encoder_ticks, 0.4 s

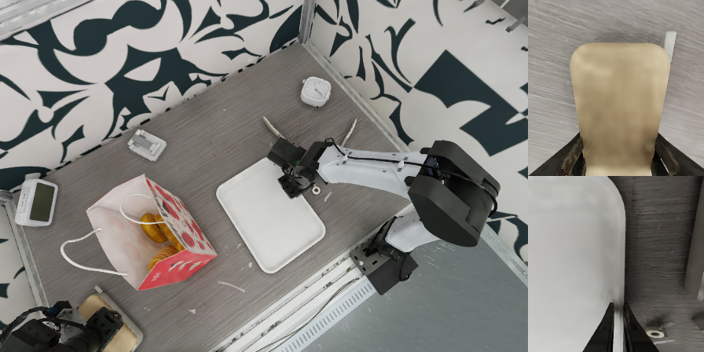R joints 22 98 53 -38 0 22, 282 -194 19, 12 3 -99, 1 -100 -3, 12. L joints 27 86 42 -35 2 9, 239 422 27, 18 6 -98, 30 -95 0, 62. Camera 149 -10 747, 27 -17 -95, -55 -83 -1
2297,3160,2652,1617,2053,2293,12,2360,3023,2529,1645,2072,2154,62

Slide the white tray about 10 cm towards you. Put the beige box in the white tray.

2299,3150,2650,1596,2072,2296,6,2360,3023,2529,1645,2071,2154,58
